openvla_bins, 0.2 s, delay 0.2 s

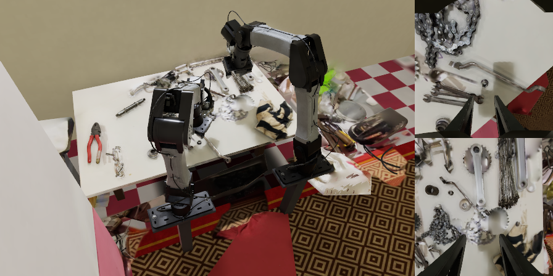R 110 -258 1169, -10 36 93, 96 -20 17, 56. L -35 -15 1076, 8 52 85, 87 38 -31, 37. Camera 856, 0 -66 -75

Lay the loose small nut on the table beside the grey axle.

128 128 128 128 128 128 155 128 130 131 127 128 128 100
